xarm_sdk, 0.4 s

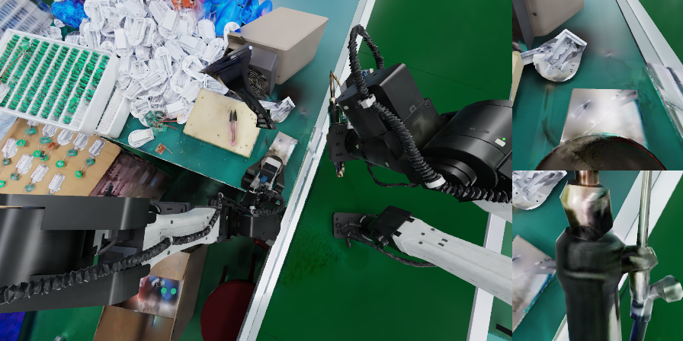R 202 -165 161, 43 7 -90, 17 -99 0, 32. L 155 -31 55, 88 -38 -28, -40 -92 -1, 56. Camera 51 0 552, 17 3 -99, 5 -100 -2
right.set_servo_cartesian([202.3, -165.1, 160.8, 179.9, -25.5, 10.0])
right.set_gripper_position(288)
left.set_servo_cartesian([154.8, -31.1, 55.1, -178.4, -73.9, -25.1])
left.set_gripper_position(503)

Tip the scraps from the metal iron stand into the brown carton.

right.set_servo_cartesian([202.3, -165.1, 160.7, 179.9, -25.5, 10.0])
right.set_gripper_position(0)
left.set_servo_cartesian([204.6, -52.8, 46.3, -177.4, -77.7, -19.7])
left.set_gripper_position(135)
